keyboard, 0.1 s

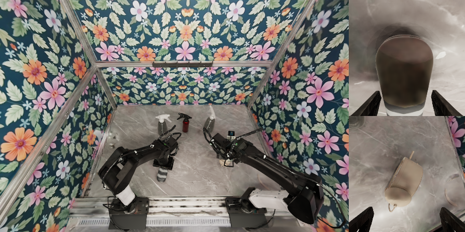R 305 734 335, 37 84 40, 92 -27 -28, 87. L -65 871 315, 1 100 -1, 98 -1 -21, 69. Camera 903, 0 77 64, 100 0 0

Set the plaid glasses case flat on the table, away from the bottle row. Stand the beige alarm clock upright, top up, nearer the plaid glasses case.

R> k4 q8 l4
